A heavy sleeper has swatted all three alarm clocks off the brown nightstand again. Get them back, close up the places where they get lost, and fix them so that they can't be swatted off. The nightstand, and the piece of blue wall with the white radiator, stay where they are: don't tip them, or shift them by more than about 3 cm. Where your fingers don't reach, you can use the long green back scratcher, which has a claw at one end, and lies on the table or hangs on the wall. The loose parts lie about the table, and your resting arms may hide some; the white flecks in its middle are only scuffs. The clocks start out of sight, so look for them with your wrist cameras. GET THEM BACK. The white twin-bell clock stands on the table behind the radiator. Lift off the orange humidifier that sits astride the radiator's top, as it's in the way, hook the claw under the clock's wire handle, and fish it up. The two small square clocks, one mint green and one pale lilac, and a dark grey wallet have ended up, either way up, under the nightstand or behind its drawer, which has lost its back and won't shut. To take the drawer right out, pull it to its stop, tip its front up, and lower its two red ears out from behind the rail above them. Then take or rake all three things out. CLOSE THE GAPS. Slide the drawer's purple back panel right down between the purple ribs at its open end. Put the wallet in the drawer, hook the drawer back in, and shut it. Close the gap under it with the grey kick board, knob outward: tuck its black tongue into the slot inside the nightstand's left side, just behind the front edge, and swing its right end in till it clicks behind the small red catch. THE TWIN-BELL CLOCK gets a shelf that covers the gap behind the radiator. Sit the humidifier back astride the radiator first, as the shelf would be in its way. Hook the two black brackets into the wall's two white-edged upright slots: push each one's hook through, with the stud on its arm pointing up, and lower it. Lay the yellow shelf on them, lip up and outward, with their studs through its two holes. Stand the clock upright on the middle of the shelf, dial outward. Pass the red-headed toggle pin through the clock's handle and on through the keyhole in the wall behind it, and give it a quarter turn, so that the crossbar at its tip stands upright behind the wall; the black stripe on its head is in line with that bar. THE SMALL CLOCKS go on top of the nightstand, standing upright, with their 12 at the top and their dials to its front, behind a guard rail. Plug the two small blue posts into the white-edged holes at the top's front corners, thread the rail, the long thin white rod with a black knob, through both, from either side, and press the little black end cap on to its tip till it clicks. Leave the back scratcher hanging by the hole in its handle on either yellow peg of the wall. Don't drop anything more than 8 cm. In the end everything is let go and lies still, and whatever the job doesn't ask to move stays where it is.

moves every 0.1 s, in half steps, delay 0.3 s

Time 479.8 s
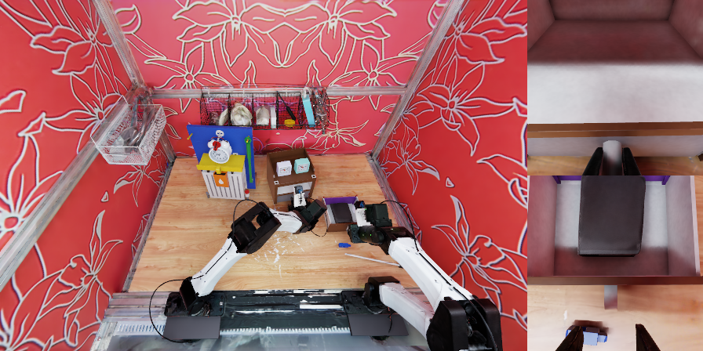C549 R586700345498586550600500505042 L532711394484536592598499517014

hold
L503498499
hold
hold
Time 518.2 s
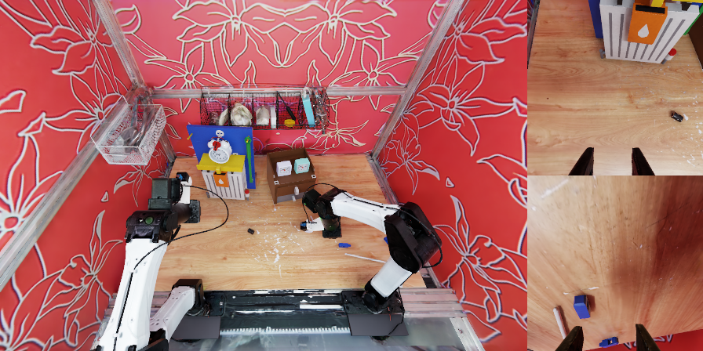C549 R567704345536593509510487599042 L438653344501576565600499500029

R513498467485498495500
R511498476489500495500
R507498486493500497500
R503496495
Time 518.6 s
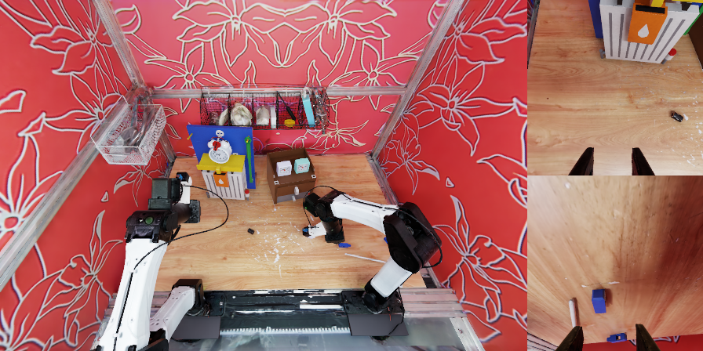C549 R569705340539592501508495600042 L438653344501576565600499500029

hold
R498498504
R497500505
R497500505
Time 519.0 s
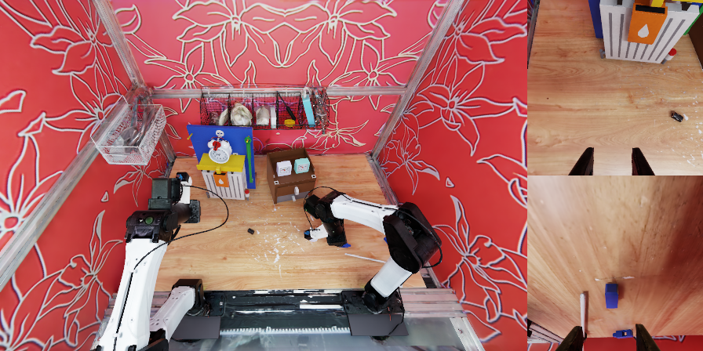C549 R570705337541591497507500600042 L438653344501576565600499500029

R497500505
R497500505
R497500505
R497500505
R497500505
R506520511505500503500
R511536514507498503500
R516546514507498503500
R521546512
R517540515506498501500
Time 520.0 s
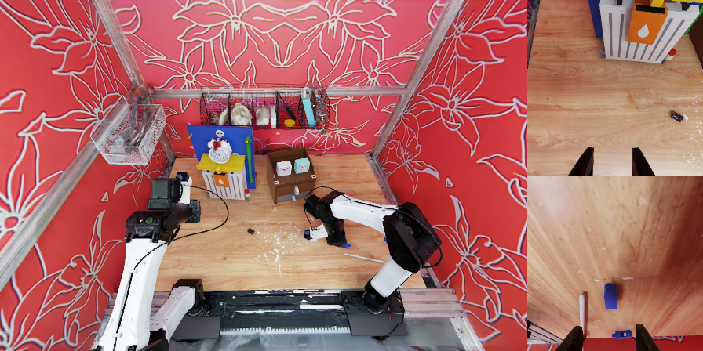C549 R570706337540592498507499600042 L438653344501576565600499500029

R518534508
R520528500502498496500
R520524496498500495500
R520522494498502495500
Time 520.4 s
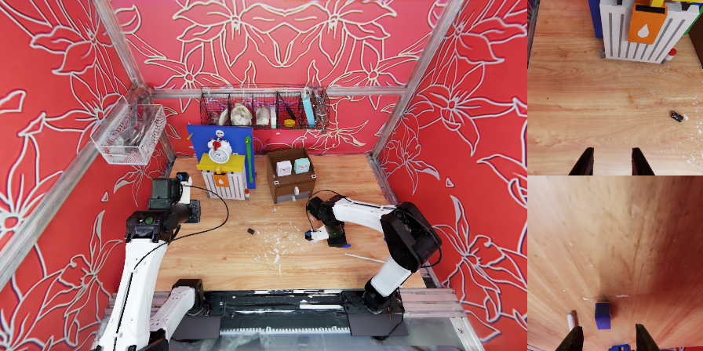C549 R572711339537593501507497600042 L438653344501576565600499500029

R522522490496502494500
R524522487494502493500
R520518490496500494500
R517514492498500495500
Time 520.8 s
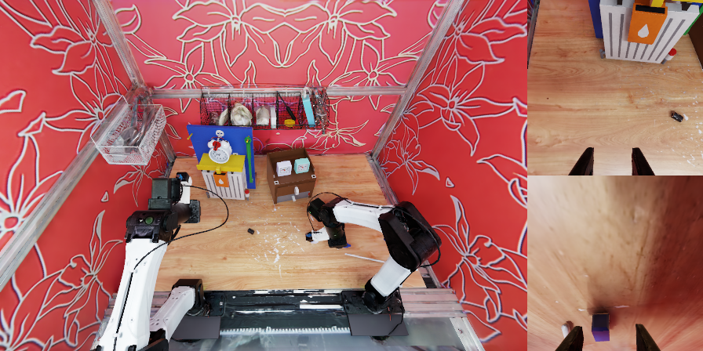C549 R573714339537593501507497600042 L438653344501576565600499500029

R516510494
R513508495
R515506496
R513506495
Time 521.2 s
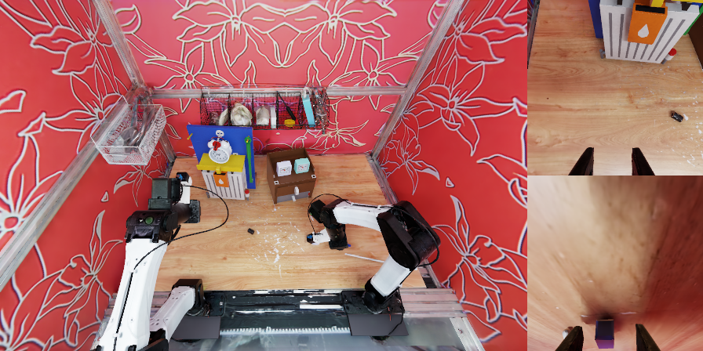C549 R574715338538593500507498600042 L438653344501576565600499500029

R513506495
R508504497
R505502498
hold
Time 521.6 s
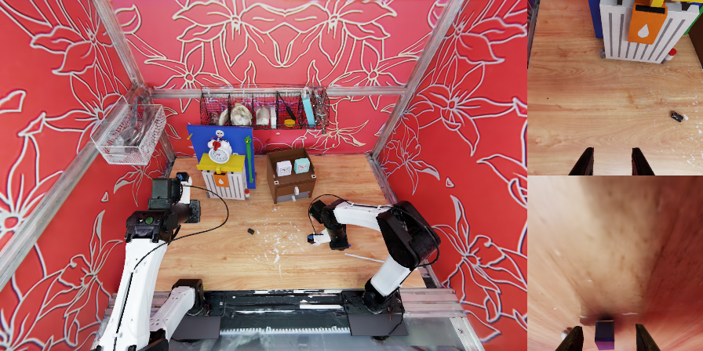C549 R575716338539592500507498600042 L438653344501576565600499500029

hold
hold
R498500499498500499460
R498500499498500499460
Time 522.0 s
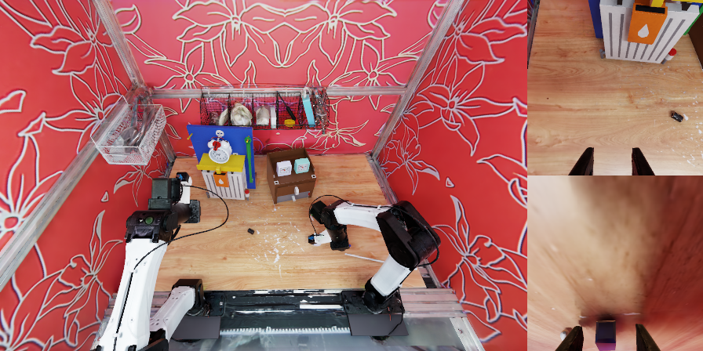C549 R576716337540592499507498600042 L438653344501576565600499500029

R498500499500500500479
R497500501499500502488
R497500501499500502488
R497500501499500502488
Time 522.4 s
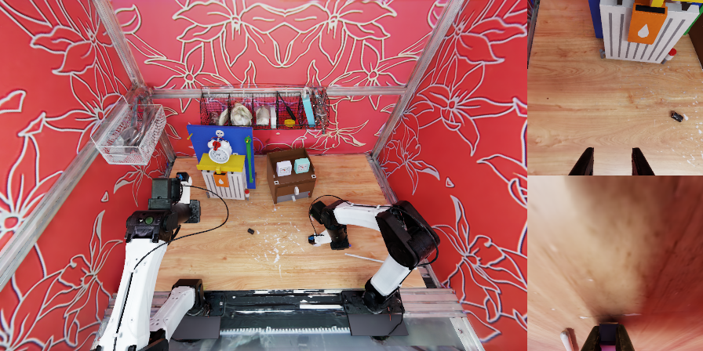C549 R576716337540592499507498600013 L438653344501576565600499500029

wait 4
R498468495499506502490
R501438489498512499490
R478420514512516508490
R456414537528518515490
R449430547536522521490
R454448547537528524490
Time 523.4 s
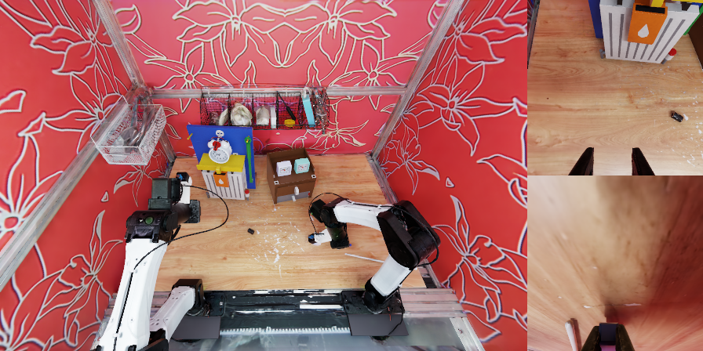C549 R575713338540592497508499600013 L438653344501576565600499500029

R459462545536530526490
R460464552539532529490
R456462561545532532490
R455458567547532535490
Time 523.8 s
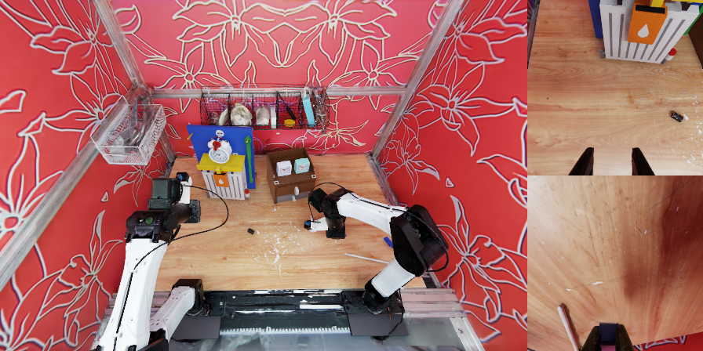C549 R569704344532595507519487597013 L438653344501576565600499500029

R455456572549534536490
R456454574548534538490
R458450575548534540490
R459446578548534540490
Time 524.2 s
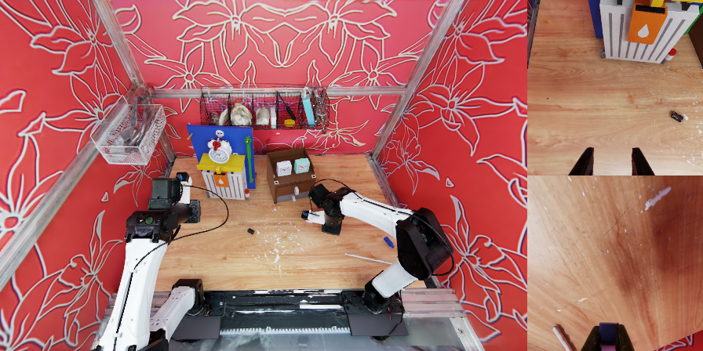C549 R565701350522596518533475591013 L438653344501576565600499500029

R461440579548532543490
R461436579548532543490
R464432581549532545490
R465428579549532545490
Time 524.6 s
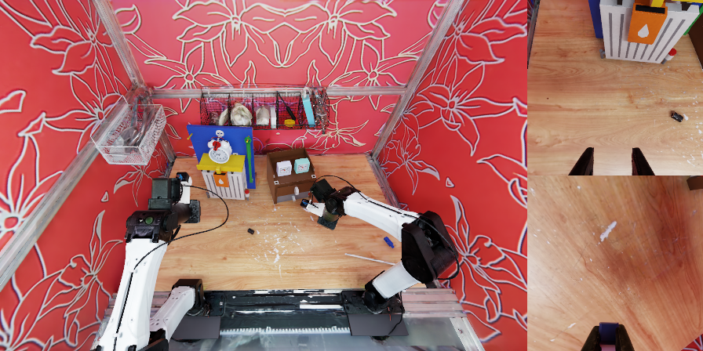C549 R561698358513594531550467580013 L438653344501576565600499500029

R468426578549530545490
R470424574549530547490
R472420573549528547490
R474418570548528549490
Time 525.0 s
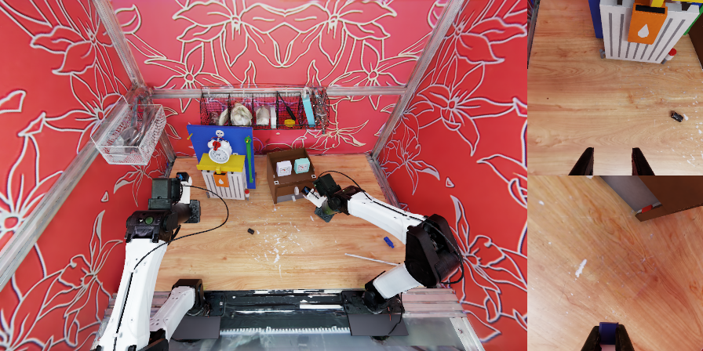C549 R557692367504589546566463566013 L438653344501576565600499500029

R477414569548526549490
R479410568549526552490
R481404568549524552490
R482398567551524552490
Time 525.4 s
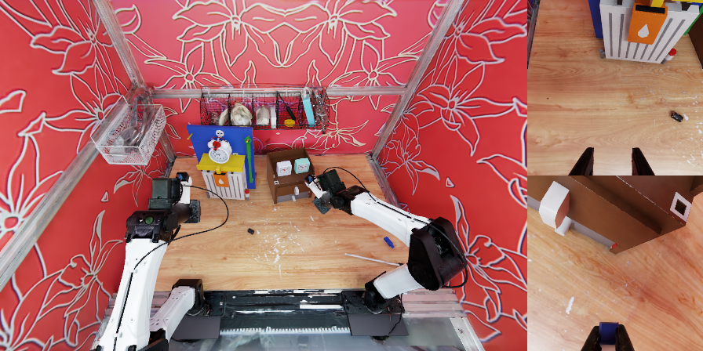C549 R555686376496580560579466551013 L438653344501576565600499500029

R483392565551522552490
R486388564552522553490
R488382563552520553490
R490376564554518554490
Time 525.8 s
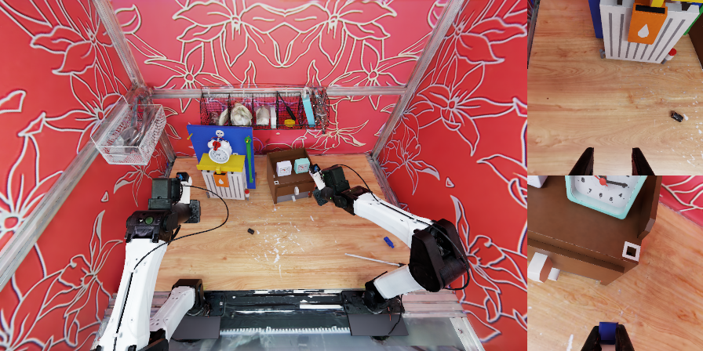C549 R554678384490569572590475537013 L438653344501576565600499500029

R492394556547514546490
R493416548538510536490
R493438539529508527490
R491452533523506522490
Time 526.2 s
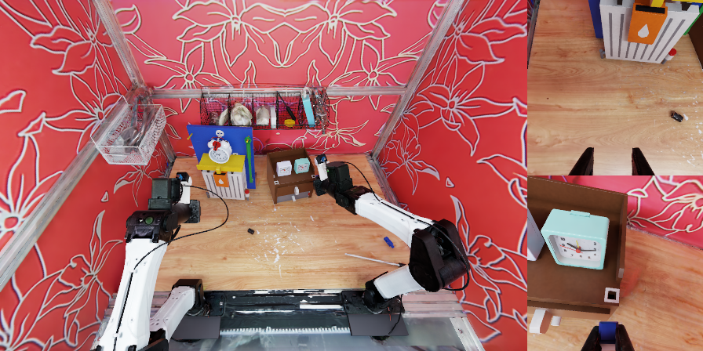C549 R553669392485553583596488525013 L438653344501576565600499500029

R492454532522506519490
R494448532524506520490
R495444535524506520490
R495442531523504517490
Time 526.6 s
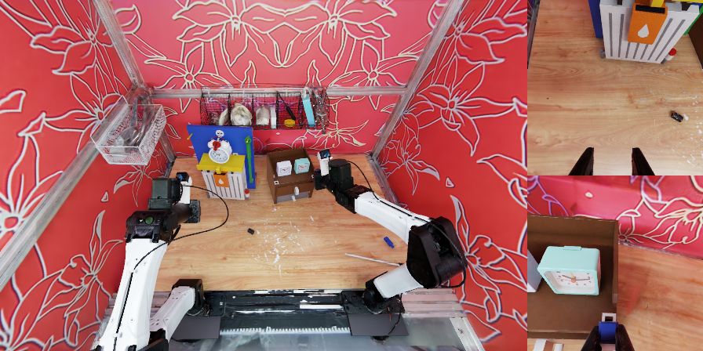C549 R553666396484546587598494521013 L438653344501576565600499500029

R493440523522504515490
R492438518522502515490
R492436518523502513490
R492438518523502513490
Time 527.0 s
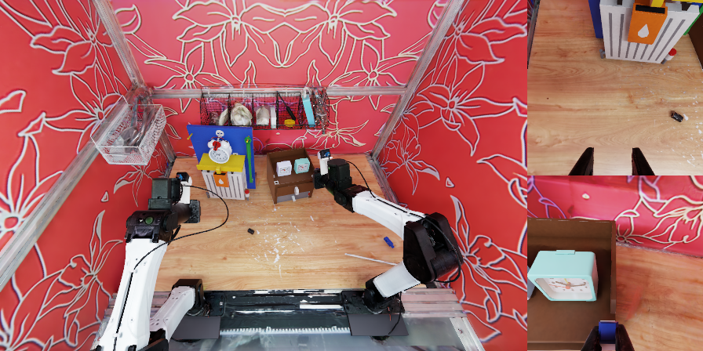C549 R553667398485546588598496519013 L438653344501576565600499500029

R492438516523502513490
R493444514521502512490
R495456511515502509490
R497468505510500507490
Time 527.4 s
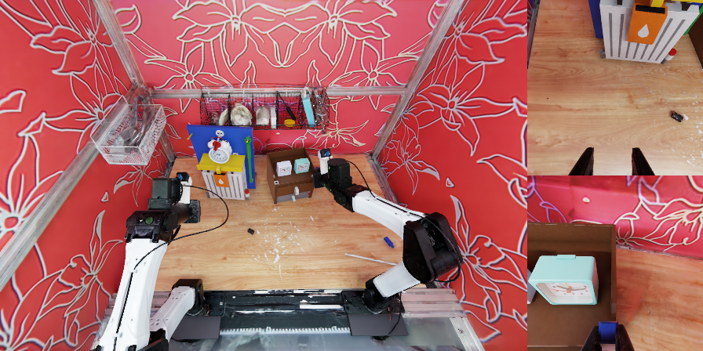C549 R553666399484544588598497519013 L438653344501576565600499500029

R497480501507500503490
R499490497
R500496496
R502500496
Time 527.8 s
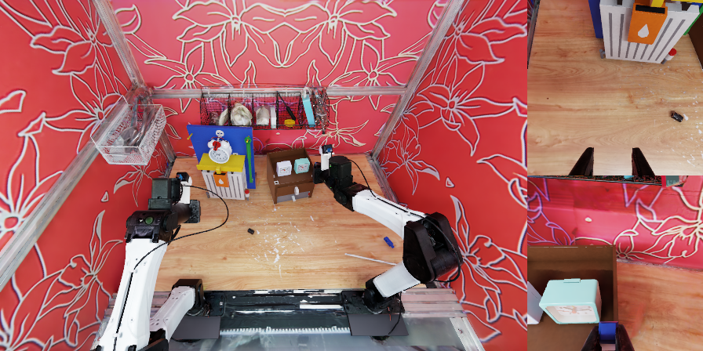C549 R552660401483537592598501518013 L438653344501576565600499500029

R502502496
R502504496
R500506496
R500508496
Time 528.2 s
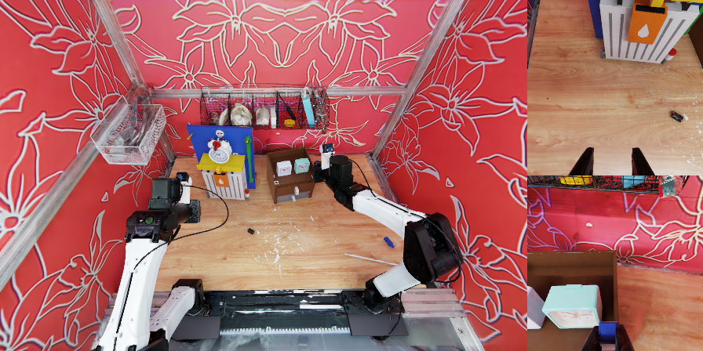C549 R552659401483535592598501518013 L438653344501576565600499500029

R501510498
R501510498
R501510498
R500520500498498499490
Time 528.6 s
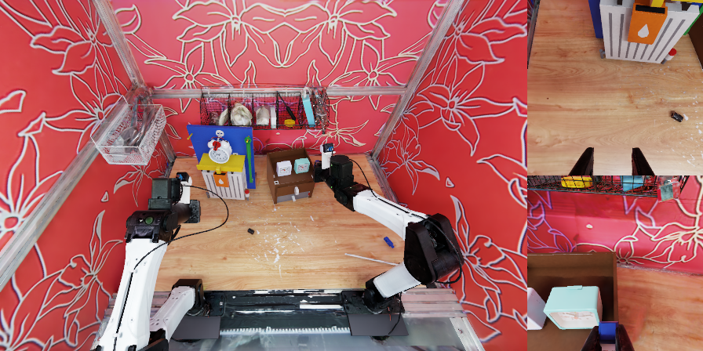C549 R552658401483534592598501518013 L438653344501576565600499500029

R499530502502498501490
R497536501500498500490
R499532502
R497524505498500499490
R499528506
R499532506
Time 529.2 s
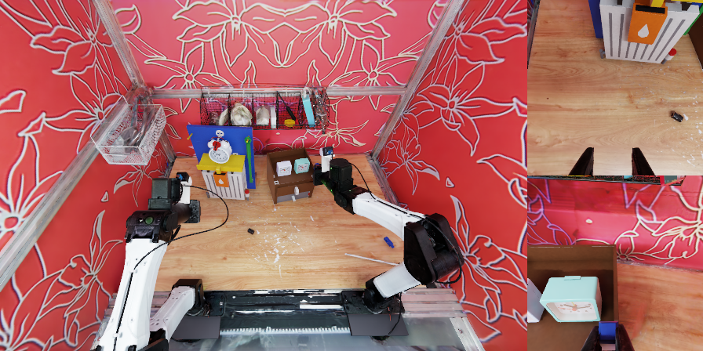C549 R552662400483535592598501518013 L438653344501576565600499500029

R500538504495500497490
R500540504493500497490
R500532504495500497490
R500526504
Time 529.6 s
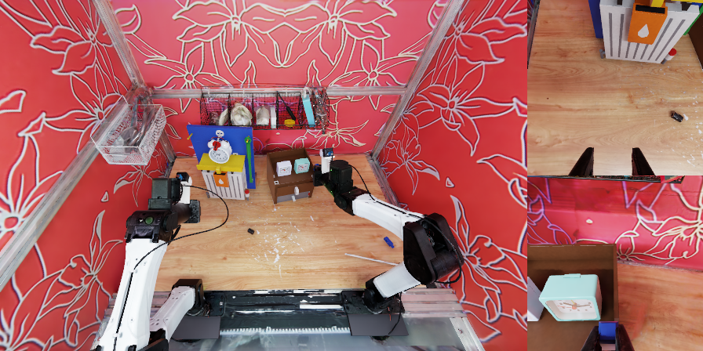C549 R552663400482534592598501518013 L438653344501576565600499500029

R499524506
R499522506
R499522506
R500520504
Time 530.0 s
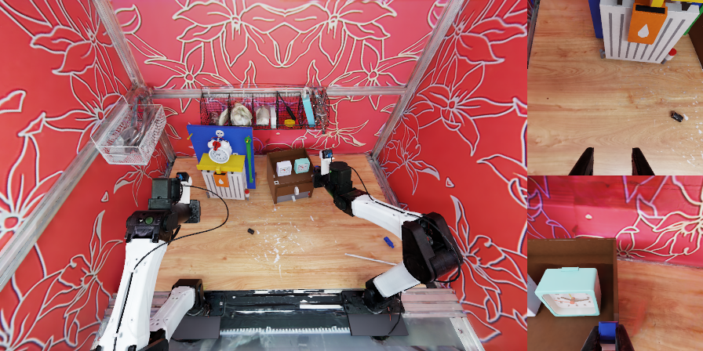C549 R552665400483535592598501518013 L438653344501576565600499500029

R501512503
hold
hold
hold
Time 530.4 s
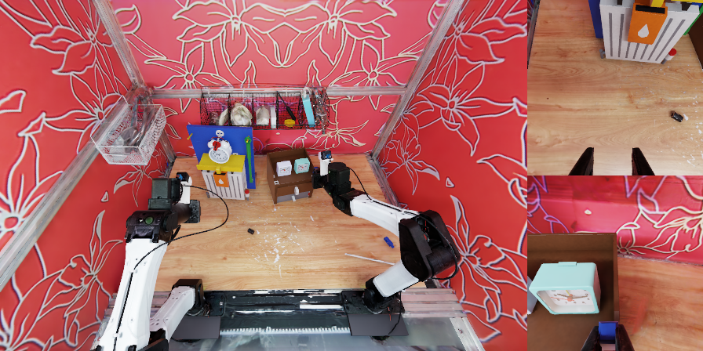C549 R552667400483537591598501518013 L438653344501576565600499500029

hold
hold
hold
hold
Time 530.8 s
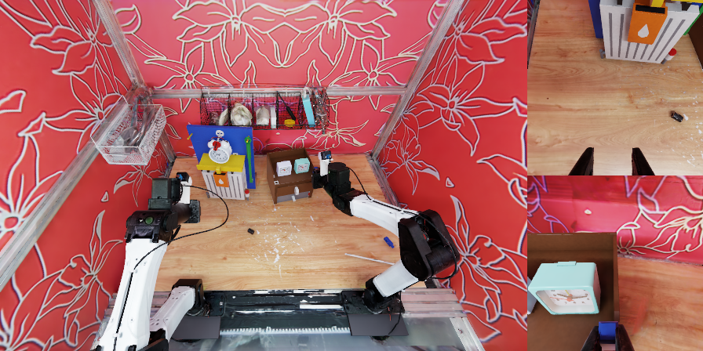C549 R552667401483536591598501518013 L438653344501576565600499500029

R501510498496500498490
R500518496
R501522498495500497490
R500522500495500497490
R497514505
R499508506
R499512506
R499514506495500497490
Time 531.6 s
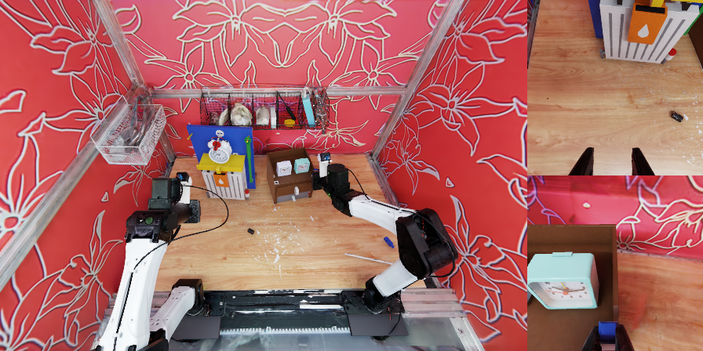C549 R552670400483538591598500518013 L438653344501576565600499500029

R498516504495500497490
R497516501495500497490
R498510499
R498510499
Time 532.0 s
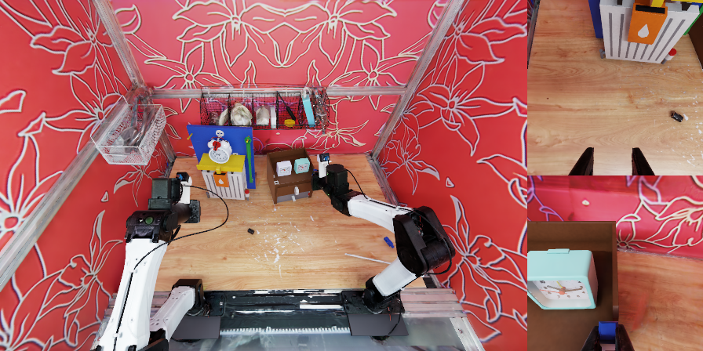C549 R552672401483539590598500518013 L438653344501576565600499500029

R498510499
R498510499495500497490
R498510499495500497490
R498510499
R498510499
R498510499
R498510499
R498510499
R501510498
R501510498
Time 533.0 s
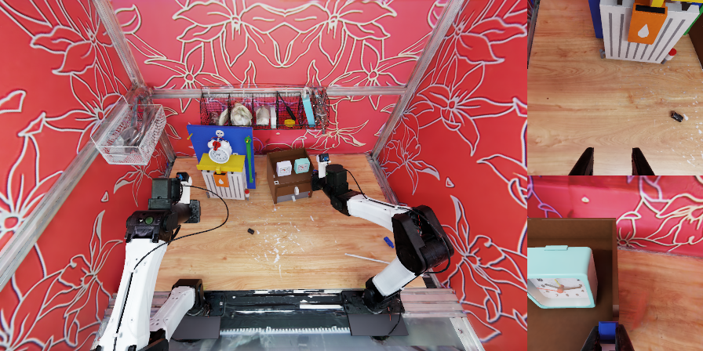C549 R552673402483540590598500518013 L438653344501576565600499500029

R501508498
R501508498
R500506500
R497504501
R497504501498500499518
R497504501500500500518
R500504500500500500515
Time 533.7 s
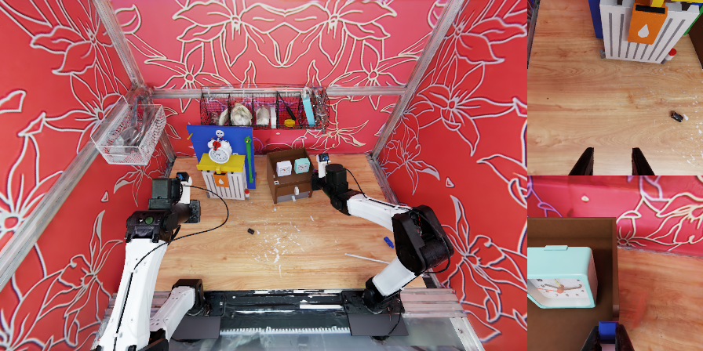C549 R552673402483541590598500518013 L438653344501576565600499500029

R500482500507500503500
R500468500510500502500
R498468499510500502500
R506466472510500502500
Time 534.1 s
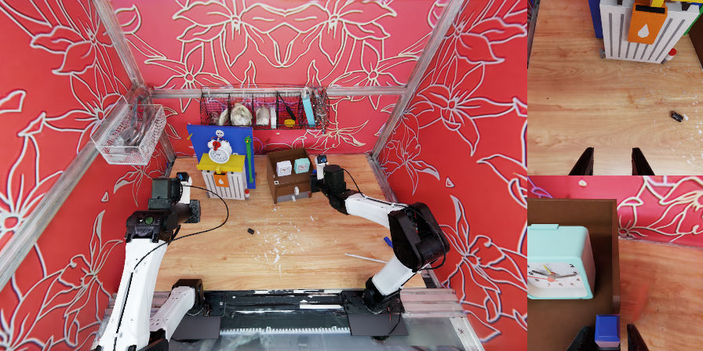C549 R552678402484545588598499518029 L438653344501576565600499500029

R512464442509498500500
R519462418510496498500
R514464433508496497500
R532498464496502489500
R552534489481508480500
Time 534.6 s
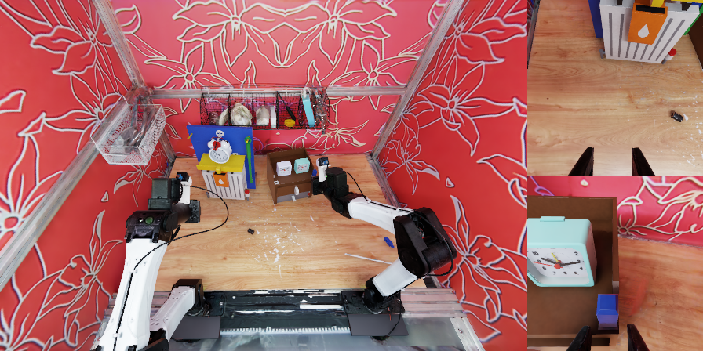C549 R553676396483544588598498519029 L438653344501576565600499500029

R551548495479508479500
R562554494473510477505
R564552495473510474505
R554538499477508478500
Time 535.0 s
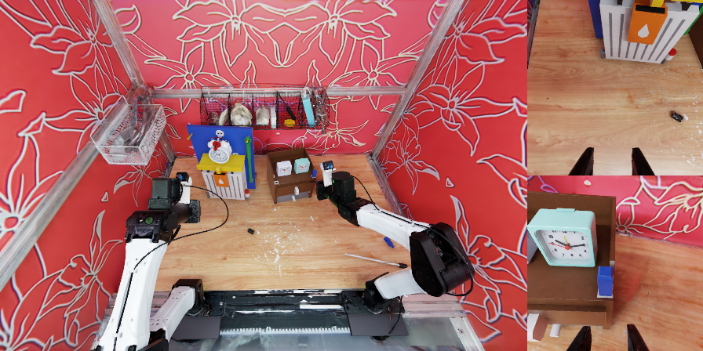C549 R557675390485547587598494520029 L438653344501576565600499500029

R558536494475508477500
R562540489471508477500
R554530492476508480500
R560536484472508480500
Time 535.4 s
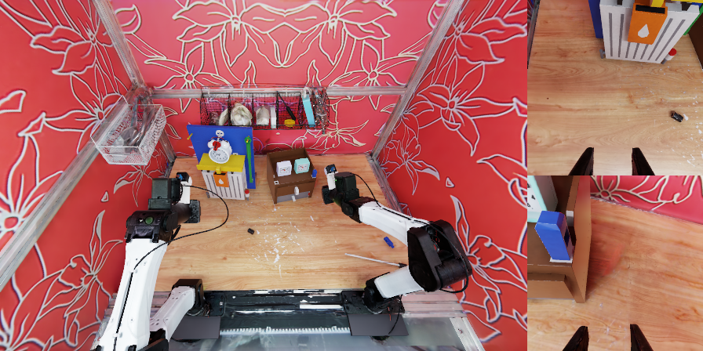C549 R566684389494560580597486518034 L438653344501576565600499500029

R566540478468506478500
R555530482473506483500
R560532475469506481500
R562534467465504481500
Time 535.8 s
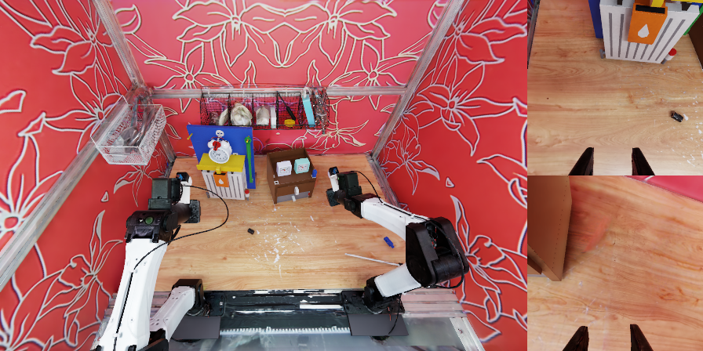C549 R574690386502570571596479517034 L438653344501576565600499500029

R554526474472504485500
R558528465468504483505
R560532457462502482505
R549522466469502486500
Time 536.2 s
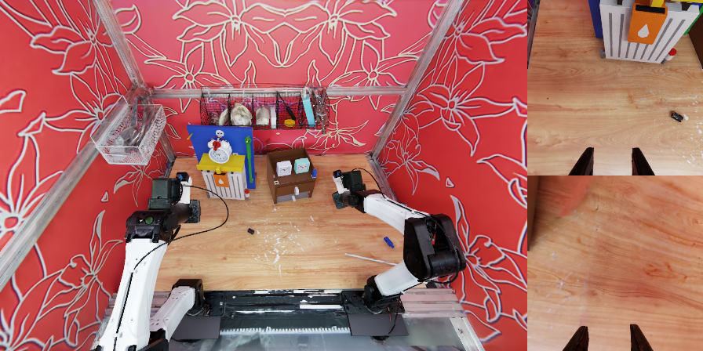C549 R582695383510580559595474519034 L438653344501576565600499500029

R555524457465504486500
R558524448459502488500
R548518459468502489500
R551518449463502489500
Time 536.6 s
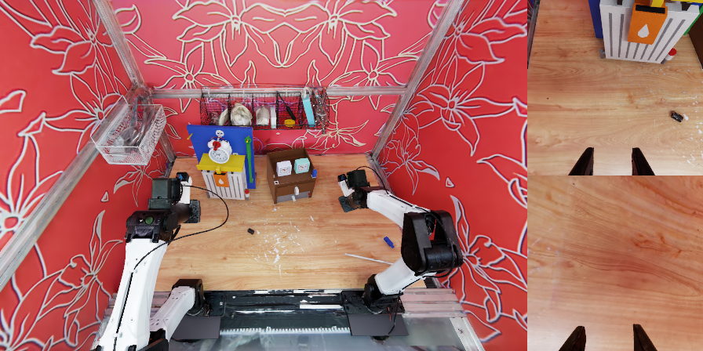C549 R590699379516587547593471521038 L438653344501576565600499500029

R551518438458500491500
R561516427449500491500
R565514418444502492500
R558510410443498495505
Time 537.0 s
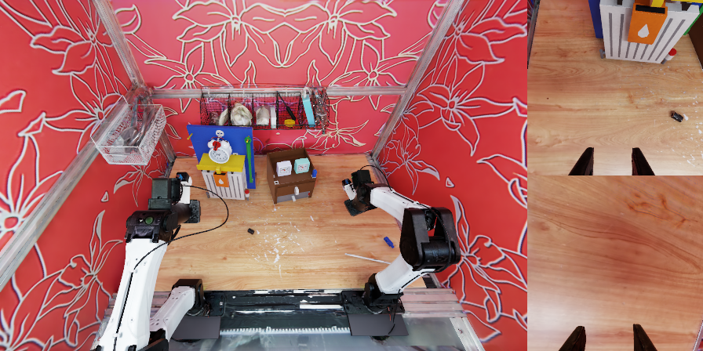C549 R597703372521593531592471526038 L438653344501576565600499500029

R550506407441498499505
R549500404439496502500
R546496407440496505500
R530494426454496505500
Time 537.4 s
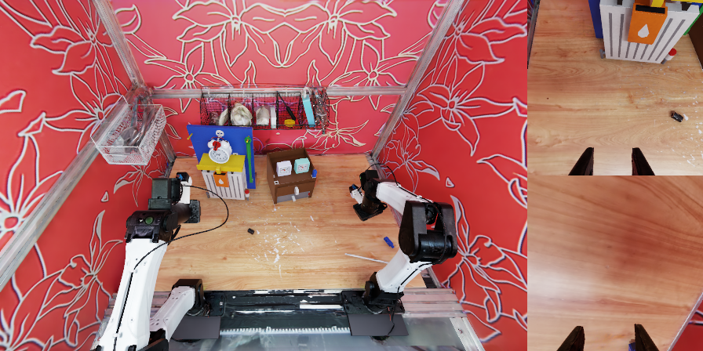C549 R607705363523597508592475530041 L438653344501576565600499500029

R524490430455496506500
R521488437457496506500
R525486441459498507500
R519488449467498504500
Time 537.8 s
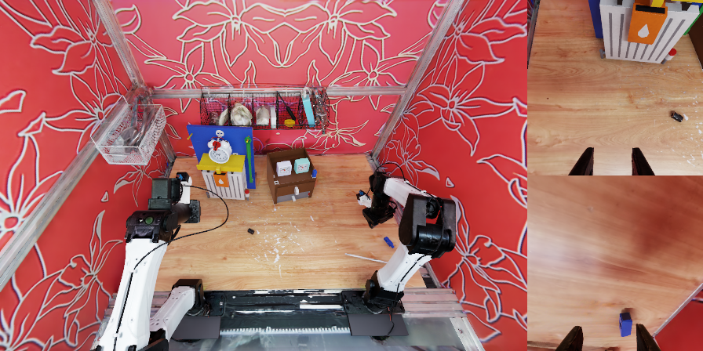C549 R614706353521597487592484535042 L438653344501576565600499500029

R516492461473498505500
R515494474478500505500
R517498482480502506500
R518498484480502504500
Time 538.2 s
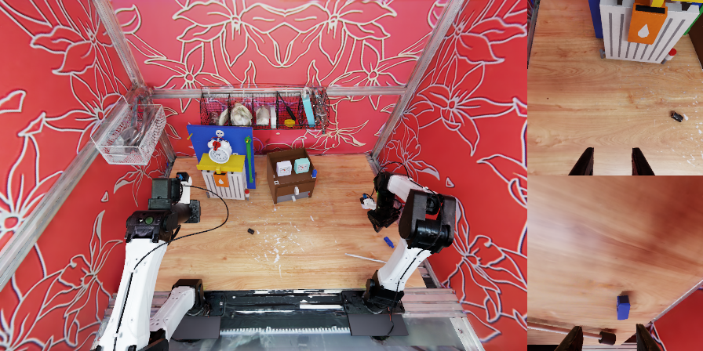C549 R617705349519595475593491537042 L438653344501576565600499500029

R516498481480502504500
R515496483480502504500
R516496481482502505500
R510494478483502503500
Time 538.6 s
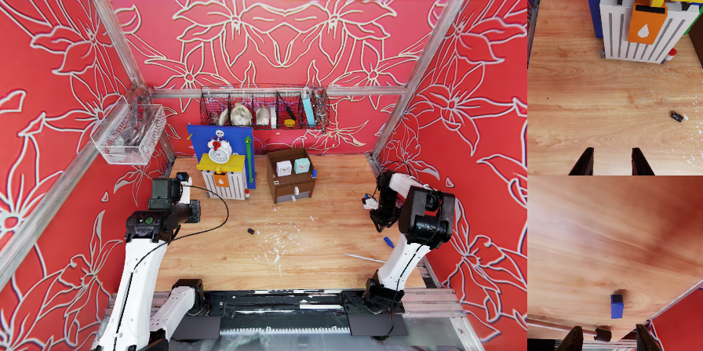C549 R620706349517594471593494536042 L438653344501576565600499500029

R505494476485500504500
R500492476486500502500
R499492478486500502500
R499494478488500503500
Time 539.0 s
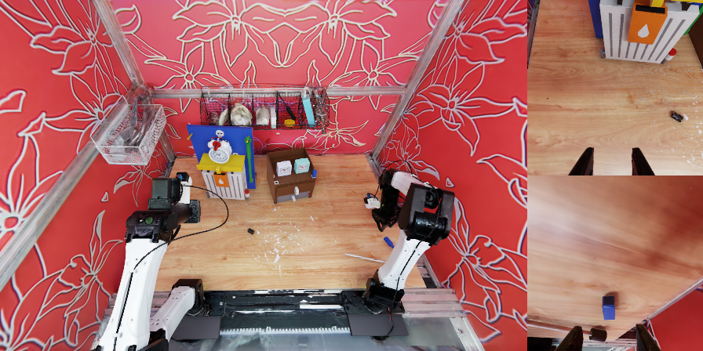C549 R622706350516593468593496535042 L438653344501576565600499500029

R499494478488500503500
R499494479488500501500
R501496485491500500500
R499498493
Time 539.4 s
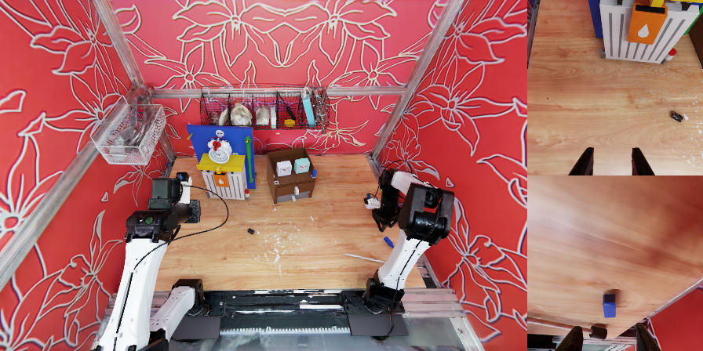C549 R622706350516593467593497536042 L438653344501576565600499500029

R499498497
hold
hold
hold
